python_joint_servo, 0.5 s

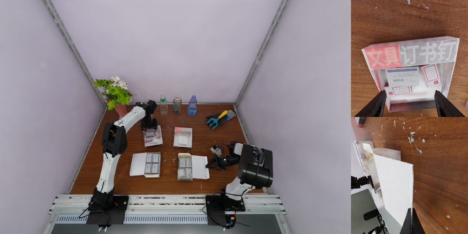R joints -17 94 38 -56 -47 -27, 187 -241 51, -1 76 -64, -2 -64 -76, 1. L joints -22 134 119 -70 0 -28, 439 129 71, 6 -3 -100, 10 -99 3, 63. Camera -120 -47 889, 64 0 -77, 0 -100 0
right.servo_j([-0.289, 1.639, 0.667, -0.975, -0.819, -0.472])
right.gripper.move(0.001)
left.servo_j([-0.387, 2.343, 2.074, -1.230, 0.001, -0.486])
left.gripper.move(0.063)

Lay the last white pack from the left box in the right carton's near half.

right.gripper.move(0.000)
left.servo_j([-0.370, 2.365, 2.074, -1.216, -0.027, -0.514])
left.gripper.move(0.064)
